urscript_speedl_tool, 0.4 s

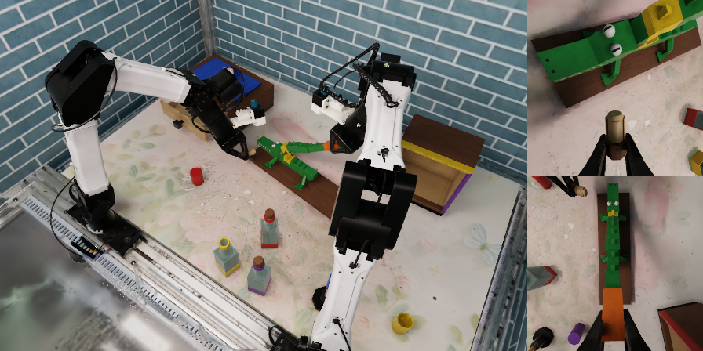R 163 612 568, -30 91 27, 69 1 73, 18. L -56 737 654, 51 85 -14, 37 -36 -86, 19. Camera 817, 0 78 62, 100 0 0

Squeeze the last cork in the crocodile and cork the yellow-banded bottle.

speedl(in_tool([0.000, 0.000, 0.000, 0.00, 0.00, 0.00]), a=5) # right
rq_move(217) # right
speedl(in_tool([-0.020, 0.107, 0.111, -0.38, 0.00, -0.75]), a=5) # left
rq_move(237) # left
